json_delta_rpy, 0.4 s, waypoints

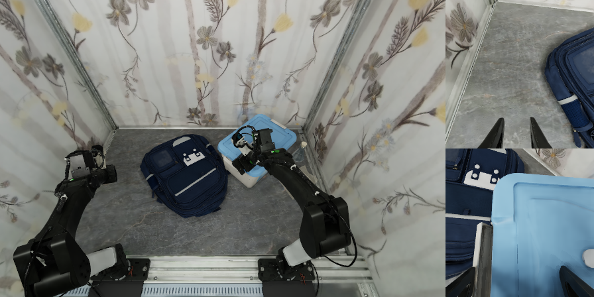R 384 -150 189, 55 39 -74, 68 -72 13, 91. L 327 401 162, 68 13 -72, 19 -98 1, 30. Camera -134 -64 880, 63 -1 -77, 0 -100 1

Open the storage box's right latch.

{"right": {"position": {"x": 4.9, "y": 2.0, "z": 53.5}, "rotation": {"roll": 0.6, "pitch": -1.5, "yaw": 0.1}, "grip": 0.96}, "left": {"position": {"x": 0.0, "y": 0.0, "z": 0.1}, "rotation": {"roll": 0.0, "pitch": -0.1, "yaw": 0.0}}}
